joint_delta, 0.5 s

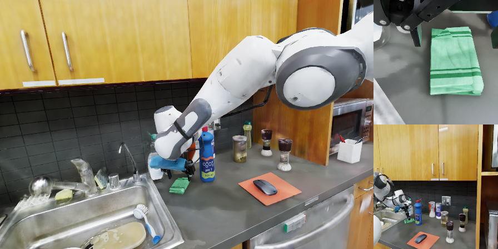R joints 53 55 -30 -79 11 135 69, 677 336 38, 22 -19 -96, -67 -74 -1, 87. Camera -21 575 441, 90 -38 -21, -40 -91 -8

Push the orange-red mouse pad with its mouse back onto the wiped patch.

R600288420168494574543499
